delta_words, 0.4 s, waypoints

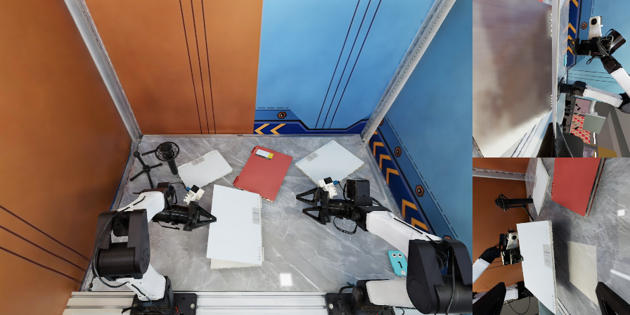R 233 757 403, -85 40 33, 40 91 -9, 94. L -84 762 350, 94 33 1, 33 -94 -1, 2. Camera 890, 0 77 63, 100 0 0

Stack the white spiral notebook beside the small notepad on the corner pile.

R left 44 down 15 near 32 tipnear 3 ccw 5 tipleft 1 open 1 L right 1 up 6 away 3 tipaway 2 tipright 2 close 2
